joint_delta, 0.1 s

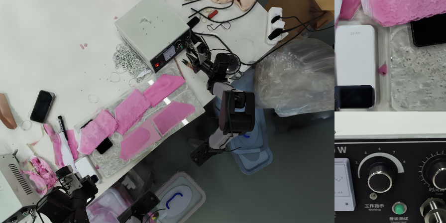R joints -43 109 47 40 -43 -16, 415 -452 97, 96 4 -28, 3 -100 -2, 29. L joints 7 67 67 -65 6 14, 264 248 195, 41 -5 -91, -14 -99 -1, 22. Camera 193 -113 937, 9 -8 -99, -65 -76 0

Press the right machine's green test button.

done
